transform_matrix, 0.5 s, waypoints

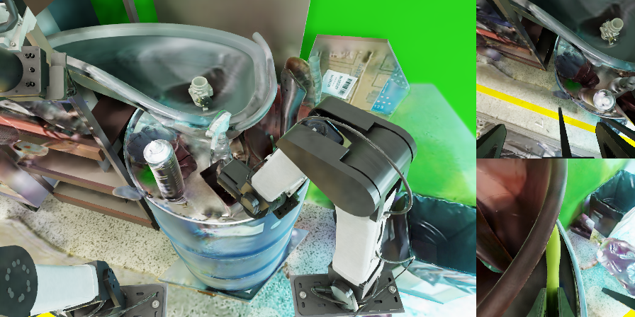R 260 -156 25, 54 -50 -68, -80 -57 -21, 12. L 278 280 372, 50 1 -86, 0 -100 -1, 92. Camera -99 -15 715, 55 -3 -83, -6 -100 -1
right matrix: 0.284 -0.795 0.536 0.260 -0.651 -0.570 -0.501 -0.156 0.703 -0.207 -0.680 0.025; gripper: 0.012
left matrix: 0.864 0.003 0.503 0.278 -0.004 -1.000 0.013 0.280 0.503 -0.013 -0.864 0.372; gripper: 0.092

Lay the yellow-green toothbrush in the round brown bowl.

right matrix: 0.285 -0.795 0.536 0.250 -0.656 -0.569 -0.495 -0.155 0.699 -0.211 -0.684 0.037; gripper: 0.000
left matrix: 0.864 0.002 0.504 0.278 -0.004 -1.000 0.012 0.279 0.504 -0.012 -0.864 0.372
